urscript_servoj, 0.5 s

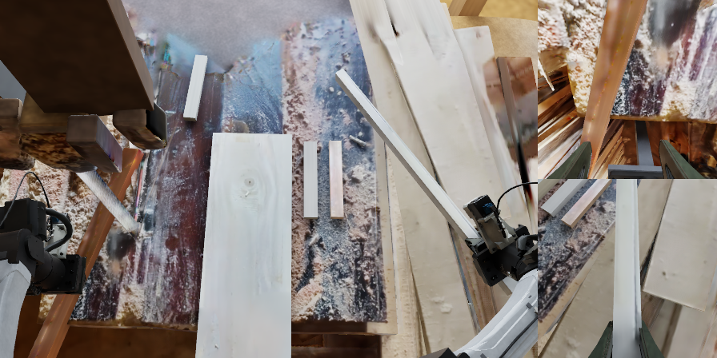R joints -49 110 104 -71 -34 -79, 343 -475 199, 54 22 -81, 53 -84 12, 21. L joints 13 89 69 -70 -1 10, 260 295 123, 0 2 -100, 5 -100 -2, 60. Camera 91 -101 1076, 38 1 -92, 3 -100 0
servoj([-0.8468, 1.9246, 1.8186, -1.2324, -0.5876, -1.3804]) # right
rq_move(196) # right
servoj([0.2348, 1.5458, 1.2116, -1.2259, -0.0141, 0.1798]) # left
rq_move(89) # left

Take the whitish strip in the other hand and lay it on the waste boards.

servoj([-0.8378, 2.1058, 2.0240, -1.0703, -0.5180, -1.0063]) # right
rq_move(255) # right
servoj([0.3273, 1.6845, 1.2215, -1.1229, -0.0047, 0.5413]) # left
